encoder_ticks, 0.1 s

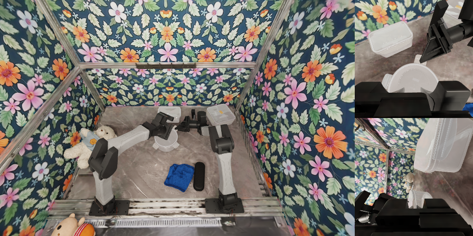R joints 9 138 84 31 -69 58, 457 -56 83, 18 97 -14, 15 -17 -97, 8. L joints -37 113 88 -26 -5 -5, 395 21 98, 54 -30 -78, -50 -87 -1, 45. Camera -115 -54 906, 63 -1 -77, -1 -100 0
2154,3614,3003,2398,1264,2708,8,1633,3331,3045,1747,1996,1989,45

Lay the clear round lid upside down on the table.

2154,3605,3021,2393,1271,2701,8,1636,3354,3029,1733,2004,1992,46
